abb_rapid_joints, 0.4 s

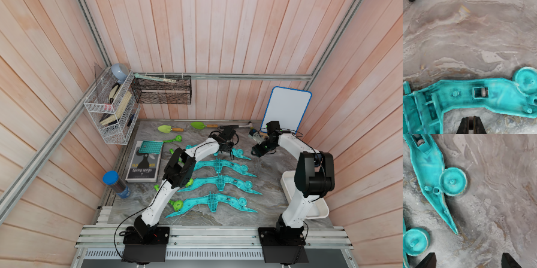R joints 0 107 79 -43 -14 -35, 422 -262 95, 31 24 -92, 61 -79 0, 58. L joints -42 140 119 -33 -8 -16, 470 -91 70, 52 -29 -80, -42 -90 5, 4. Camera -128 67 886, 65 -1 -76, 0 -100 1
T_ROB_R: MoveAbsJ [0.3,107.2,79.3,-42.6,-13.7,-35.1], vmax, fine, tool0;
T_ROB_R: g_MoveTo 57.6;
T_ROB_L: MoveAbsJ [-42.2,140.1,118.8,-32.8,-7.7,-15.5], vmax, fine, tool0;
T_ROB_L: g_MoveTo 4.4;

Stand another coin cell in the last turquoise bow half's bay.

T_ROB_R: g_MoveTo 57.8;
T_ROB_L: MoveAbsJ [-42.9,143.2,120.3,-29.0,-9.5,-16.9], vmax, fine, tool0;
T_ROB_L: g_MoveTo 2.2;
